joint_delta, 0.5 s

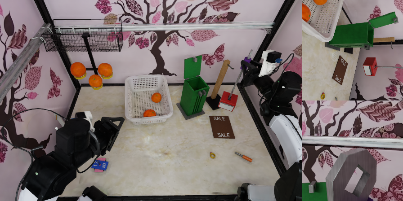R joints -13 76 64 21 -31 5, 431 -315 434, 94 30 15, 31 -95 1, 24. L joints -32 39 68 -54 0 -78, 180 187 368, 77 -49 -41, 23 -40 89, 59. Camera -139 77 873, 65 -1 -76, -2 -100 -1

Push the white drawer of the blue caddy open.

R430568388737298562476 L500500500500500500501
